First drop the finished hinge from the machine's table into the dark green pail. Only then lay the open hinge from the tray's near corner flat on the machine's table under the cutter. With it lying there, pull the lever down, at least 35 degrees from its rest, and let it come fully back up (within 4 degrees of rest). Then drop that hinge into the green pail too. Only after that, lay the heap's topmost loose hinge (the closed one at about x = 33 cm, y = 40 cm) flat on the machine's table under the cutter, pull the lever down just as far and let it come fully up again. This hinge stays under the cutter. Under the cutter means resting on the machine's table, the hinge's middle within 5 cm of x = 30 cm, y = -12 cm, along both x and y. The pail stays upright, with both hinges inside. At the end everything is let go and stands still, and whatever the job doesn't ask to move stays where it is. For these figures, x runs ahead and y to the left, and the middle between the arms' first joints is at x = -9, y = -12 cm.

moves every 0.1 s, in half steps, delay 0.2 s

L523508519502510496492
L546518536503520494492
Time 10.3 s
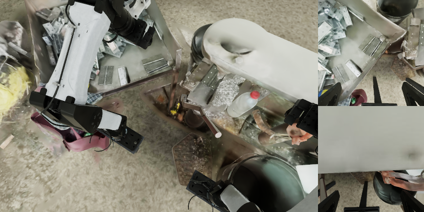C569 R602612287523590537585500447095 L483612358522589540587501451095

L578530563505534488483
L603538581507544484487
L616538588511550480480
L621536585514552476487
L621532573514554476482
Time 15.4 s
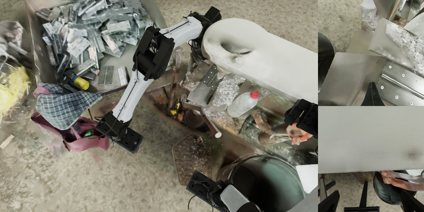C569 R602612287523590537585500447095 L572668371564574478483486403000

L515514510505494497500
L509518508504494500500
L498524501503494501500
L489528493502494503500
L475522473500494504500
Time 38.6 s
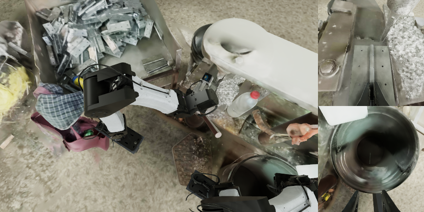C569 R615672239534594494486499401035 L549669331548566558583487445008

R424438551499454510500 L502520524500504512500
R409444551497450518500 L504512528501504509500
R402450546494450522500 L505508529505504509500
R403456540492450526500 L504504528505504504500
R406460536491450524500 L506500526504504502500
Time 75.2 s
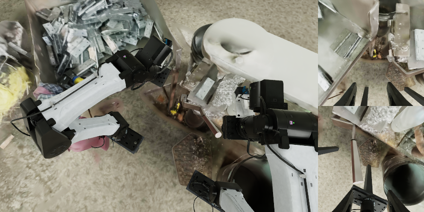C569 R560635285501598520600500497053 L503642342530583548585500448048

R500498496
hold
hold
hold
hold
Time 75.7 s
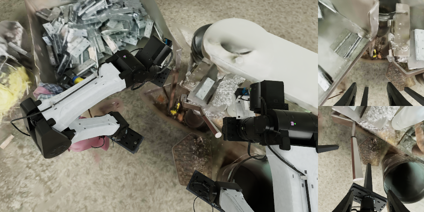C569 R559634285501598519600500497053 L503642342530583548585500448048

hold
hold
hold
hold
hold
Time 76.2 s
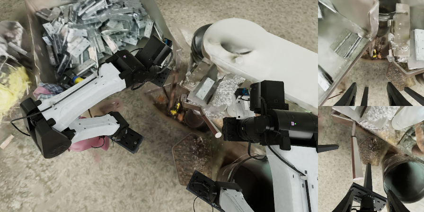C569 R559634284501598519600500498053 L503642342530583548585500448048

hold
hold
hold
hold
hold
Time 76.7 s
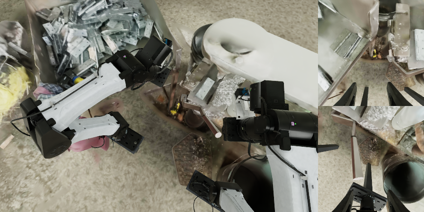C569 R559634284501598519600500498053 L503642342530583548585500448048

done
